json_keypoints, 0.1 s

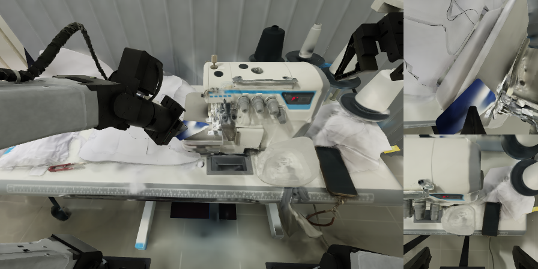R 274 -269 307, 47 1 -88, 1 -100 -1, 93. L 319 68 127, 48 -44 -76, 50 -57 65, 0. Camera -9 4 468, 66 3 -75, 3 -100 -2
{"right": {"points": [217.7, -270.9, 412.5, 273.3, -212.7, 307.0, 275.0, -325.8, 306.1]}, "left": {"points": [261.3, 120.8, 217.4, 324.1, 61.8, 133.2, 314.1, 73.3, 120.2]}}

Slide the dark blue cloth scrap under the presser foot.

{"left": {"points": [267.6, 118.8, 211.7, 327.5, 60.7, 124.9, 317.3, 72.4, 112.3]}}
